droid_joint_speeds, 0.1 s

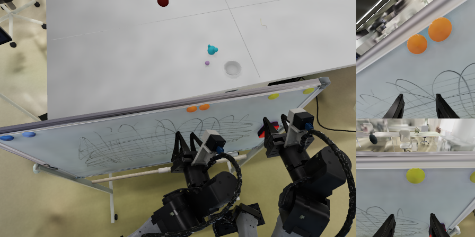R joints -39 55 92 -54 -34 -10, 240 -301 582, 97 -6 -24, -6 -100 0, 47. L joints -72 91 109 -47 -70 4, 256 -60 566, 99 0 -17, -9 -85 -52, 43. Camera 74 5 1142, 38 -9 -92, -23 -97 0

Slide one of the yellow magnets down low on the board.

[0.12, 0.06, 0.03, 0.10, 0.10, 0.07, 0.49, 0.02, 0.13, 0.17, 0.11, 0.08, 0.22, 0.55]
